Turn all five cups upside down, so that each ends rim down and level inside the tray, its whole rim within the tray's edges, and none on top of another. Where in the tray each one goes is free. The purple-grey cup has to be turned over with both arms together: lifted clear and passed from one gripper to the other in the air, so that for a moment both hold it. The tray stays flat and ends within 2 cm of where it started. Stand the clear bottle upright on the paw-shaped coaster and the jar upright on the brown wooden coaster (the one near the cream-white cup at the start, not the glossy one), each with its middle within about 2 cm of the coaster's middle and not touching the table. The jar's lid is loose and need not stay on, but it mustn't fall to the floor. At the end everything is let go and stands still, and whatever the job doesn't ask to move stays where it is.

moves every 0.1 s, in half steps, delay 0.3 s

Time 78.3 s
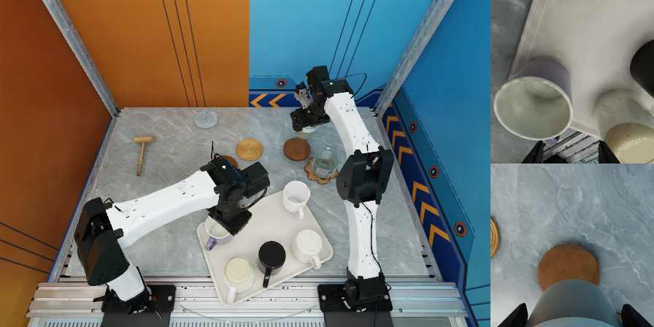C557 R552680407489593536595499532072 L490680315500600499576499435042

hold
R502498502
R502498504
hold
hold
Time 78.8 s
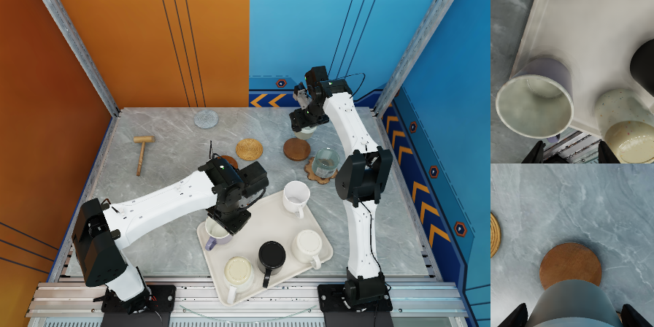C557 R552680406489593535594499533072 L489680315500600499576500435042

hold
hold
R500520502 L500510500
R500536504496500500490 L500518500
R499564506490500499490 L502532500
R495582510488500499490 L504538500
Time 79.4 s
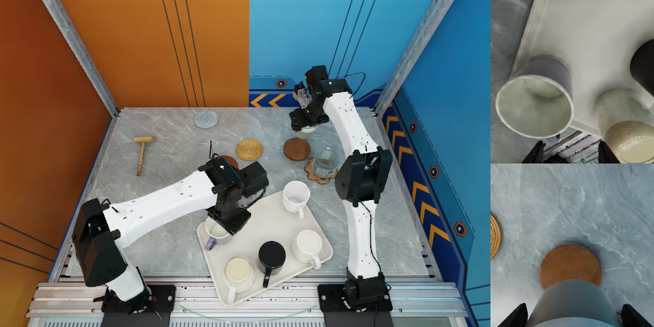C557 R552680407489593536594499533072 L489681315500600499576500435042

R495566508492500499490 L506528501
R495566510494500499490 L510534503
R493564511494500499490 L512542503
R493550511 L510536501
R495562506 L510538503
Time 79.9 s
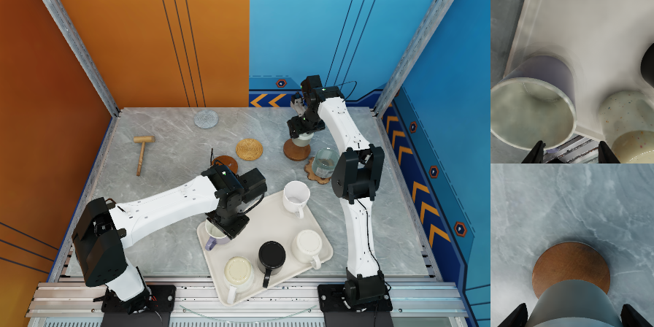C557 R552693407490596528594500533072 L488687314498600498576500435042

R495554506496500500490 L512540505
R493546507 L508546503
R493548507498500500490 L508544503
R494544501 L512536505
R494542501496500498490 L512532505
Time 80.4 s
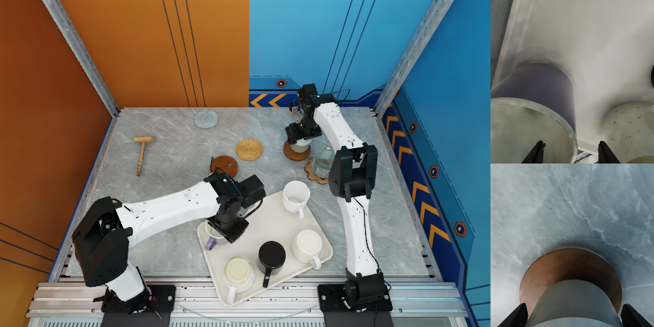C557 R552703408491597524594501533072 L487695313498600498576500435042

R494534499 L510526503
R494536497 L508522501
R494536497496500498522 L506516501500500500460
R496536496496500498522 L506512499500500500460
R496536496496500498520 L504510500498500502480
